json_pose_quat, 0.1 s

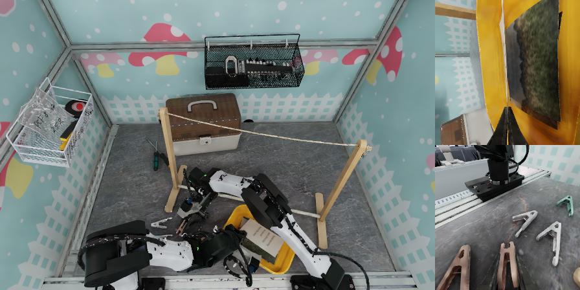R 203 157 30, -70 62 -36, 67 74 -1, 20. L 160 -59 69, 52 -65 -55, -45 34 -83, 2. Camera -112 34 930, 61 -1 -79, -1 -100 0
{"right": {"position": [0.203, 0.157, 0.030], "rotation": [0.530, -0.298, -0.769, -0.198], "gripper": 0.020}, "left": {"position": [0.160, -0.059, 0.069], "rotation": [0.126, -0.347, 0.810, -0.456], "gripper": 0.002}}

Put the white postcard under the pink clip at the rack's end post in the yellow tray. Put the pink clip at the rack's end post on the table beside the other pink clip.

{"right": {"position": [0.200, 0.158, 0.032], "rotation": [0.550, -0.296, -0.755, -0.201], "gripper": 0.007}, "left": {"position": [0.160, -0.060, 0.074], "rotation": [0.126, -0.347, 0.806, -0.463], "gripper": 0.000}}
